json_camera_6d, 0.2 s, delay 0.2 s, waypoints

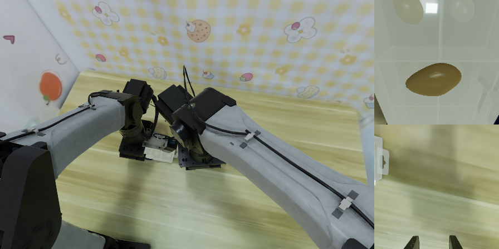R 37 92 523, 7 43 90, 100 -8 -4, 30. L -142 68 638, -4 42 90, -16 89 -42, 68. Camera 615, -6 -42 -91
{"right": {"position": [0.037, 0.092, 0.523], "rotation": [-0.060, -0.898, 0.435, 0.996, -0.084, -0.036], "gripper": 0.030}, "left": {"position": [-0.142, 0.068, 0.638], "rotation": [0.986, 0.162, -0.033, -0.160, 0.891, -0.425], "gripper": 0.068}}

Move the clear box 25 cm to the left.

{"right": {"position": [0.037, 0.093, 0.522], "rotation": [-0.060, -0.897, 0.437, 0.996, -0.080, -0.027], "gripper": 0.030}, "left": {"position": [-0.142, 0.069, 0.638], "rotation": [0.986, 0.160, -0.039, -0.161, 0.890, -0.427], "gripper": 0.060}}
